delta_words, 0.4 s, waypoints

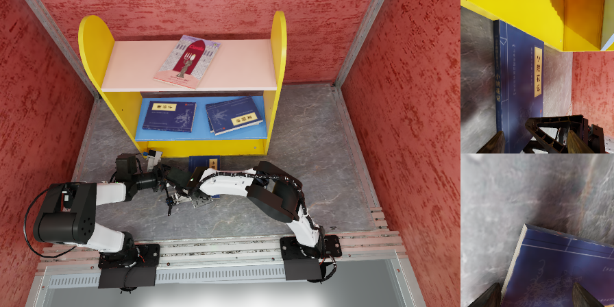R -138 896 334, -12 95 29, -36 -31 88, 61. L -216 852 383, 85 39 35, 41 -91 2, 54. Camera 919, -2 87 49, 100 2 0

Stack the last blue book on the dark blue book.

R right 3 up 1 away 10 tipaway 2 open 1 L right 3 tipaway 0 open 1
